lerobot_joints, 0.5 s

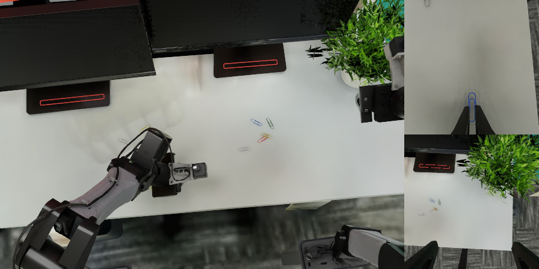R joints -14 77 100 -83 -5 -11, 281 -361 321, 48 -2 -88, -2 -100 2, 92. L joints -37 98 47 -18 24 53, 233 57 25, 2 -51 -86, -100 6 -6, 8. Camera 4 37 1120, 29 -4 -95, -13 -99 0
{"right_j1.pos": -13.6, "right_j2.pos": 77.1, "right_j3.pos": 99.5, "right_j4.pos": -83.4, "right_j5.pos": -4.5, "right_j6.pos": -11.5, "right_grip.pos": 100, "left_j1.pos": -36.7, "left_j2.pos": 97.7, "left_j3.pos": 47.3, "left_j4.pos": -18.1, "left_j5.pos": 24.2, "left_j6.pos": 53.0, "left_grip.pos": 9}

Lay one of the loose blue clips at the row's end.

{"right_j1.pos": -13.6, "right_j2.pos": 77.1, "right_j3.pos": 99.5, "right_j4.pos": -83.4, "right_j5.pos": -4.5, "right_j6.pos": -11.5, "right_grip.pos": 100, "left_j1.pos": -36.1, "left_j2.pos": 98.6, "left_j3.pos": 46.6, "left_j4.pos": -20.1, "left_j5.pos": 25.6, "left_j6.pos": 53.3, "left_grip.pos": 0}
